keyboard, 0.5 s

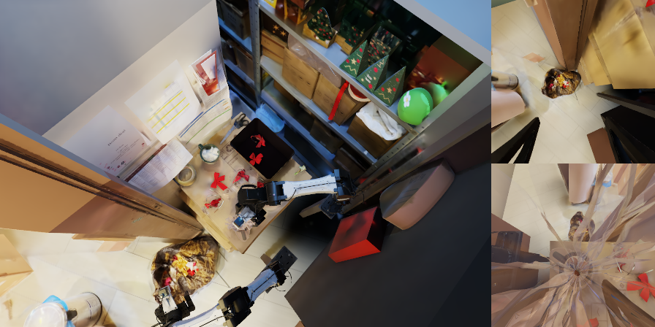R -6 1178 88, -42 78 -46, -71 2 70, 78. L -288 1230 -230, -19 87 46, 92 -1 40, 95. Camera 1351, 0 96 27, 100 0 0

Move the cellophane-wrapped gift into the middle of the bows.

R> a3 f2 s3 x78
